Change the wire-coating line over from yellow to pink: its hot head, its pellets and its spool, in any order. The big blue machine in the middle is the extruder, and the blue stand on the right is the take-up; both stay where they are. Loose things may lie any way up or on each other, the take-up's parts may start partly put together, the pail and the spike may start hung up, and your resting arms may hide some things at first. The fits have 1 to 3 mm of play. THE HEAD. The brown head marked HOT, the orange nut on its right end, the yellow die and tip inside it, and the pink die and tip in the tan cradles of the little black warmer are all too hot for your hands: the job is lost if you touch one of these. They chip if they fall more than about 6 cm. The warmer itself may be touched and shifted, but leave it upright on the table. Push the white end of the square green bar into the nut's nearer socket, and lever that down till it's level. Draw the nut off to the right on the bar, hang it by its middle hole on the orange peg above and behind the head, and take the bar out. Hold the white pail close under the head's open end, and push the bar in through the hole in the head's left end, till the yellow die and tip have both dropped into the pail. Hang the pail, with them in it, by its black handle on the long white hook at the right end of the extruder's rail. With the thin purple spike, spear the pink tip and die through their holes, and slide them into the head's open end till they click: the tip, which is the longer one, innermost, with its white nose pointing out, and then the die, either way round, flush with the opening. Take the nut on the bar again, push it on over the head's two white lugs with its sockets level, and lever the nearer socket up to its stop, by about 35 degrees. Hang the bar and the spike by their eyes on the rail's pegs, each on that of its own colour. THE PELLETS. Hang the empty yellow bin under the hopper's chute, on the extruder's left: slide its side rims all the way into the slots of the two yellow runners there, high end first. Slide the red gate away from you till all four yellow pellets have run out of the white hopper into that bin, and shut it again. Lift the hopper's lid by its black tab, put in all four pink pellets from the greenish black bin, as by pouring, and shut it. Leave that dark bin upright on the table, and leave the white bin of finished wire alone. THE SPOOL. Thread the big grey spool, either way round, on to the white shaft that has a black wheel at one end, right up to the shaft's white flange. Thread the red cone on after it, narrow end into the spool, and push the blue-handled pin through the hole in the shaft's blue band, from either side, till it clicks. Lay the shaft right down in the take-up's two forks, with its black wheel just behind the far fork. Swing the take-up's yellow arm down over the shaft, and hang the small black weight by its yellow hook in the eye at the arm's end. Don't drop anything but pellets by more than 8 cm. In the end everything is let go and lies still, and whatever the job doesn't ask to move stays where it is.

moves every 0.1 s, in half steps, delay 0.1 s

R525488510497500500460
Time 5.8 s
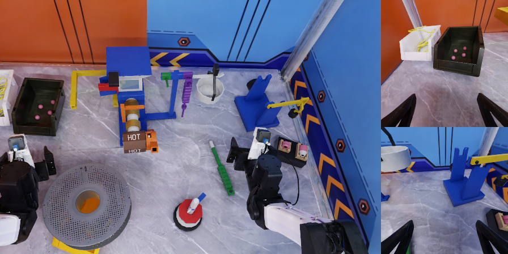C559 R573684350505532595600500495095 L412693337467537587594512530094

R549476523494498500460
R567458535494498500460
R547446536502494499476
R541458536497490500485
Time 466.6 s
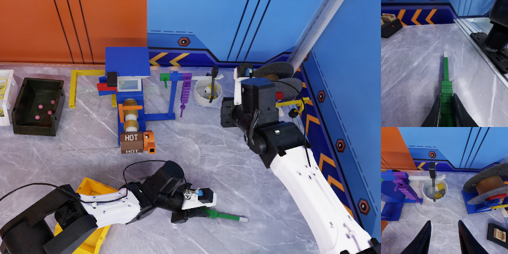C559 R551647358494561579599497510042 L542700298588546487487497401019

L505504490505510490490
L504506489503510492490
L504508489503510492490
L504506489502510493490
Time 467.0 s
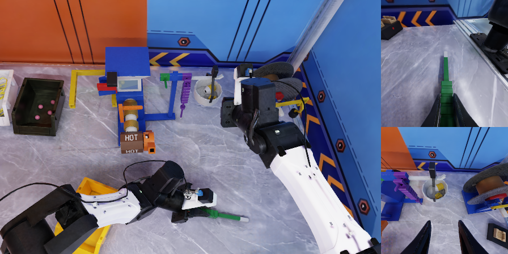C559 R551647358494561579599497510042 L543700297588545486485498401019

L502504493500506494490
L502498496502504496490
L502494499
L501496502
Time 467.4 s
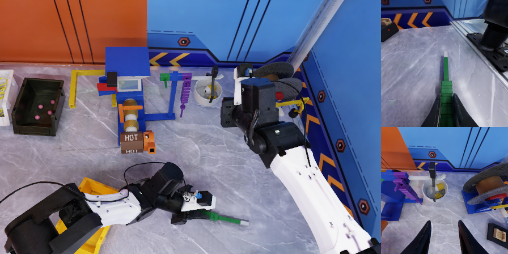C559 R551647358494561579599497510042 L543700296589543483482499402019

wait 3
L498506501
L498512501
L498514501
L497520503
L496522501
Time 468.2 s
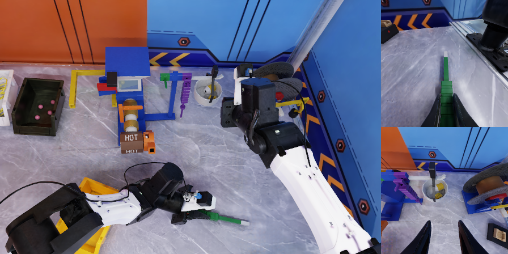C559 R551647358494561579599497510042 L543701296589542483482499402019

L496520501498500501490
L497520503
L497522503
L497524503
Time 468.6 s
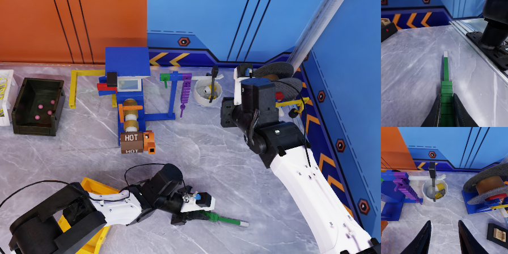C559 R551647358494561579599497510042 L543702296589541483481500402020

L496530501
L494536502497496505490
L494538502495496507490
L500500500500500500490
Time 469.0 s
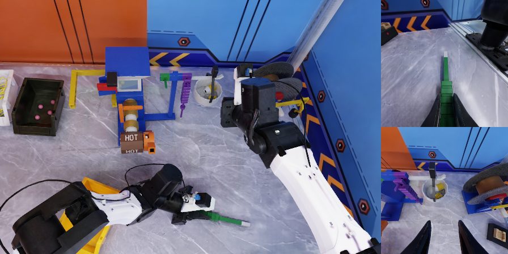C559 R551647358494561579599497510042 L544702296590539482480502402020

L500500500500500500490
hold
hold
L500502500498500501524
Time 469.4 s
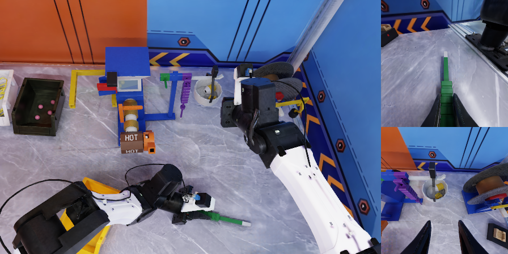C559 R551647358494561579599497510042 L544702296591538482480502402022

L500502500498500501524
L500502500498500501517
hold
hold
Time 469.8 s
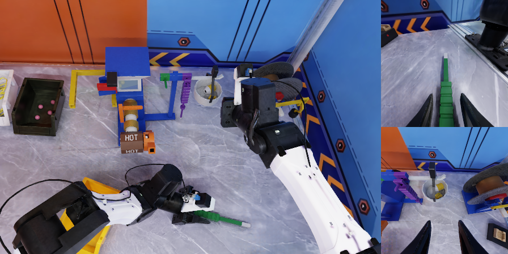C559 R551647358494561579599497510042 L544702296590538482479502402042

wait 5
R496514483493492492500 L480480504
R488528465485484486500 L460456506
R488538455480480483500 L450440506
R485550439475474480500 L435424501500490503494
R484554429470470478500 L428426493498482507494
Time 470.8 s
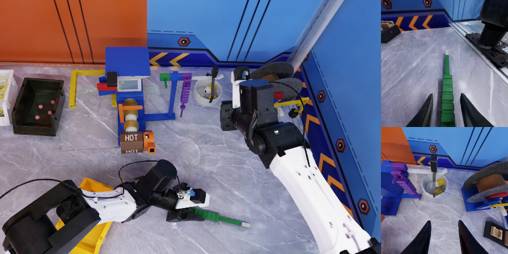C559 R551651355494567574598491516042 L538697298590540484482500402040

R485542437476474481500 L440450489495482510500
R489540435475474480500 L434468488493474517500
R492544430472472480500 L426480488490466519500
R496540437474476483500 L430490486490468519500
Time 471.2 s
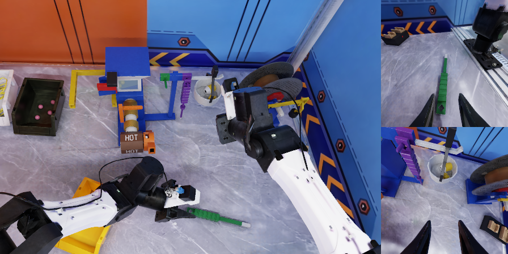C559 R549657348493575566594484528042 L528690295589544490490498401037

R495544433473474481500 L427480492492464518500
R495546430472472480500 L424480497492460518500
R495540436476476481500 L427490495492464518500
R498542433475476480500 L421490494492462518500
